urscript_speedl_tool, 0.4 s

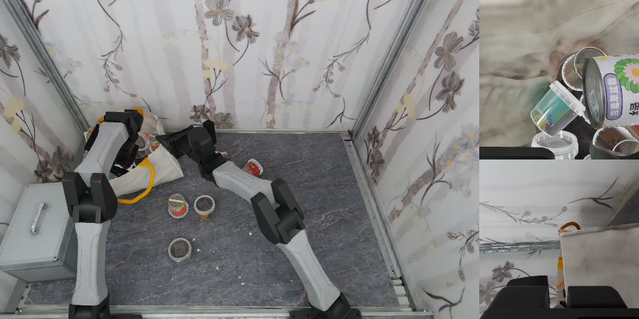R -253 681 628, -71 10 70, 7 99 -8, 0. L -388 811 598, -53 85 5, 7 -2 100, 74. Camera 895, 1 78 62, 100 -2 0

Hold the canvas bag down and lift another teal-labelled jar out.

speedl(in_tool([0.000, 0.000, 0.000, 0.00, 0.00, 0.00]), a=5) # right
rq_move(255) # right
speedl(in_tool([-0.002, -0.001, 0.002, 0.00, 0.00, 0.00]), a=5) # left
rq_move(0) # left
